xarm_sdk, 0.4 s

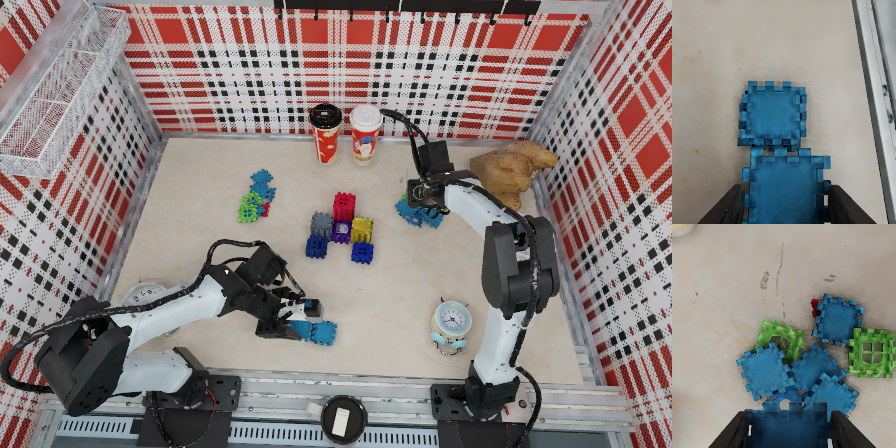R 475 -202 95, 54 3 -84, 5 -100 0, 49. L 135 87 57, -8 -56 -82, -99 10 3, 49. Camera -169 -8 942, 54 2 -84, 4 -100 0
right.set_servo_cartesian([475.3, -202.3, 95.3, -179.9, -32.6, 3.1])
right.set_gripper_position(451)
left.set_servo_cartesian([134.5, 87.2, 56.8, 178.0, -34.5, -94.4])
left.set_gripper_position(447)

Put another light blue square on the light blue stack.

right.set_gripper_position(340)
left.set_servo_cartesian([142.0, 35.7, 48.8, 178.1, -34.6, -94.9])
left.set_gripper_position(343)
